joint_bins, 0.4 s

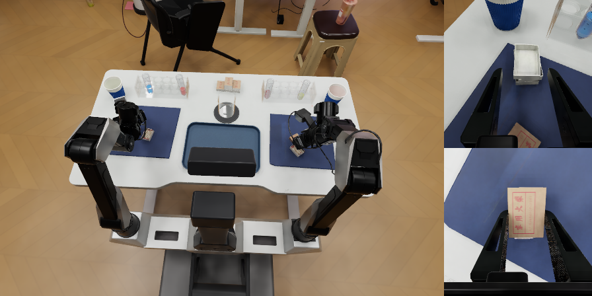R joints -3 98 -57 30 12 -31, 308 -309 67, 36 22 -91, 50 -87 -1, 36. L joints -3 110 -32 -49 25 -13, 422 368 76, 84 37 -39, 40 -92 -1, 46. Camera -177 -21 909, 47 1 -88, 2 -100 1

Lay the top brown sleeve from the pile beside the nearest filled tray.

142 120 138 125 127 132 93 128 128 128 128 128 128 127
